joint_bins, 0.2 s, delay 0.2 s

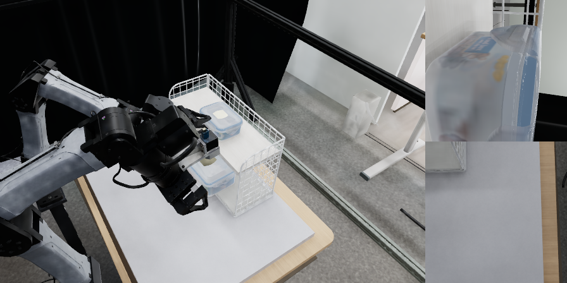R joints -13 76 98 -83 -6 -12, 277 -275 325, 50 -1 -86, 0 -100 1, 95. L joints -40 105 75 9 -39 -103, 469 -26 245, 96 1 -28, 28 0 96, 29. Camera 64 -687 901, 40 61 -69, 84 -54 0

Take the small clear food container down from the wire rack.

128 128 128 128 128 128 255 128 127 137 119 128 128 60
